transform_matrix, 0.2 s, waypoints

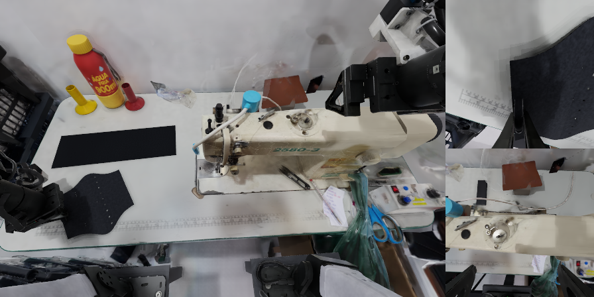R 270 -252 322, 49 1 -87, 2 -100 1, 92. L 181 379 35, 0 -1 -100, 50 -87 1, 9. Camera 62 -6 552, 49 -6 -87, -6 -100 3
right matrix: 0.870 0.022 0.493 0.270 0.021 -1.000 0.006 -0.252 0.493 0.006 -0.870 0.322; gripper: 0.092
left matrix: 0.867 0.498 0.002 0.181 0.498 -0.867 -0.006 0.379 -0.001 0.006 -1.000 0.035; gripper: 0.009

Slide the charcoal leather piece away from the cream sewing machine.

right matrix: 0.869 0.021 0.493 0.270 0.021 -1.000 0.006 -0.252 0.493 0.005 -0.870 0.322
left matrix: 0.849 0.528 -0.003 0.177 0.528 -0.849 -0.017 0.443 -0.011 0.013 -1.000 0.027; gripper: 0.000
